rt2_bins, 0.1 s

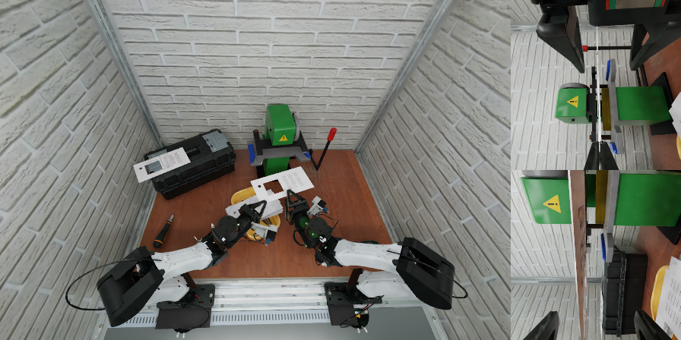R 297 -71 218, 94 33 -2, -1 -3 -100, 61. L 262 27 231, 73 -68 0, 1 0 -100, 2. Camera -105 83 900, 62 -3 -79, -2 -100 3

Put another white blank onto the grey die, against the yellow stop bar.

0 128 128 127 128 129 128 204 128 128 127 128 129 128 255
